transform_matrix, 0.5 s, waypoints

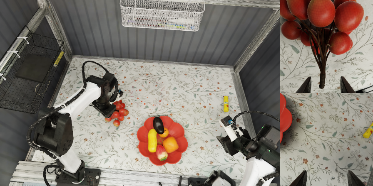R 195 -336 176, 61 20 -77, 53 -82 20, 58. L 286 212 107, -5 1 -100, -60 -80 2, 39. Camera -80 20 905, 53 3 -84, 8 -100 1
right matrix: 0.589 0.532 0.608 0.195 0.531 -0.822 0.205 -0.336 0.608 0.202 -0.767 0.176; gripper: 0.058
left matrix: 0.802 -0.596 -0.045 0.286 -0.596 -0.803 0.012 0.212 -0.043 0.017 -0.999 0.107; gripper: 0.039

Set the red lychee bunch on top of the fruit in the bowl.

right matrix: 0.590 0.528 0.611 0.195 0.533 -0.823 0.197 -0.336 0.607 0.209 -0.767 0.175; gripper: 0.059
left matrix: 0.802 -0.598 -0.013 0.291 -0.598 -0.802 0.009 0.211 -0.016 0.001 -1.000 0.095; gripper: 0.038
